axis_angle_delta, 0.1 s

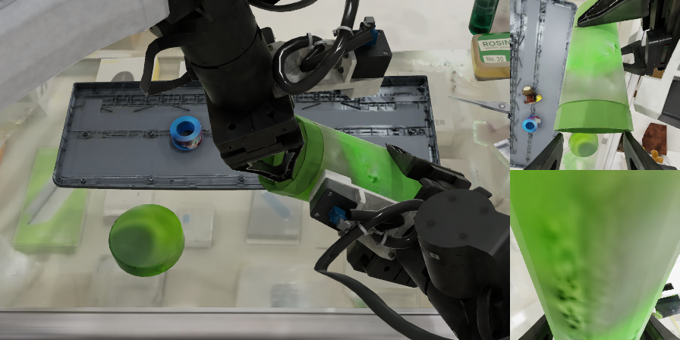R 280 -86 90, 86 38 -33, 49 -50 71, 72. L 268 11 179, 4 -23 -97, -98 -21 1, 55. Camera -110 -21 694, 56 7 -82, 3 -100 -7

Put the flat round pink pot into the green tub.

right position: 0.0 0.0 0.0; rotation: 0.40 -0.61 -0.68 0.1; gripper: 6.1
left position: -0.1 1.1 0.6; rotation: -0.68 -0.71 -0.17 0.4; gripper: 5.3
